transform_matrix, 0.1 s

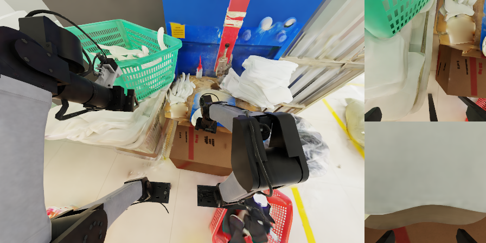R 332 -113 17, 14 -3 -99, -18 -98 0, 68. L 274 218 311, 49 0 -87, 0 -100 0, 92. Camera 47 -17 583, 51 7 -86, 6 -100 -4
right matrix: 0.973 -0.183 0.138 0.332 -0.181 -0.983 -0.026 -0.113 0.141 0.000 -0.990 0.017; gripper: 0.068
left matrix: 0.874 -0.002 0.486 0.274 0.000 -1.000 -0.005 0.218 0.486 0.004 -0.874 0.311; gripper: 0.092

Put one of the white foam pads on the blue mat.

right matrix: 0.972 -0.190 0.137 0.344 -0.188 -0.982 -0.027 -0.116 0.140 0.001 -0.990 0.016
left matrix: 0.874 -0.003 0.487 0.274 0.000 -1.000 -0.005 0.218 0.487 0.004 -0.874 0.311
